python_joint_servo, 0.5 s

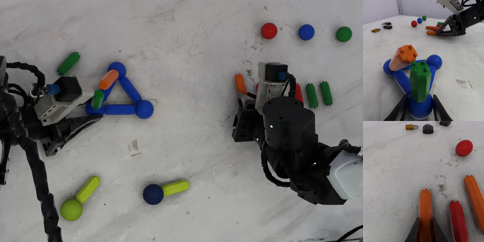R joints 37 95 20 37 28 21, 319 -166 16, 83 3 -55, 4 -100 0, 17. L joints -7 116 22 66 61 25, 293 120 24, 31 -92 -24, -95 -32 1, 33. Camera 3 201 728, 34 -30 -89, -11 -95 27
right.servo_j([0.638, 1.651, 0.348, 0.642, 0.496, 0.358])
right.gripper.move(0.017)
left.servo_j([-0.118, 2.018, 0.377, 1.153, 1.067, 0.440])
left.gripper.move(0.033)

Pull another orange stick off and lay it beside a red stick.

right.servo_j([0.626, 1.658, 0.343, 0.654, 0.520, 0.361])
right.gripper.move(0.000)
left.servo_j([-0.107, 2.013, 0.381, 1.148, 1.030, 0.439])
left.gripper.move(0.000)
